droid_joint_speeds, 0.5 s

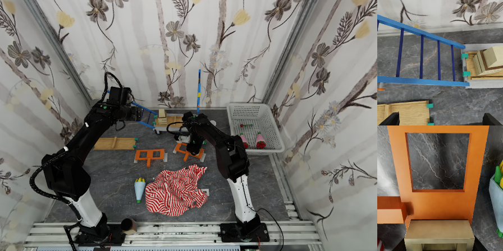R joints 27 127 107 -69 1 -43, 386 -105 60, 2 0 -100, 94 -35 2, 49. L joints -12 104 102 -46 -5 -7, 486 212 244, 67 -6 -74, -8 -100 0, 81. Camera -123 -67 891, 63 0 -77, -1 -100 0

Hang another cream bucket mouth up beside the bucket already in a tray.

[0.00, 0.00, 0.21, -0.32, 0.00, 0.00, 0.34, -0.48, 0.20, -0.34, 0.91, -0.50, -0.29, 0.15]
